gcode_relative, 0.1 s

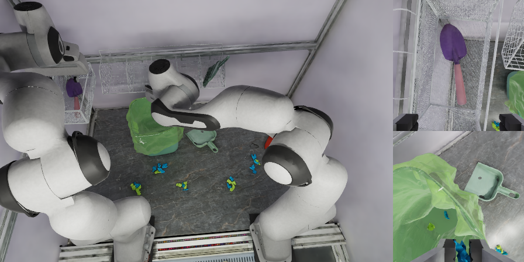R 427 128 311, 4 -2 -100, -54 -84 -1, 12. L 485 515 462, -7 13 -99, 15 -98 -14, 75. Camera -122 32 1146, 48 -1 -88, -3 -100 0

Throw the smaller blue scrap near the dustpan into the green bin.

T1 G91 G1 X2.8 Y10.1 Z-1.6 A0.0 B0.0 C0.0 S10.7
T2 G91 G1 X0.0 Y0.0 Z0.0 A0.0 B0.0 C0.0 S78.0
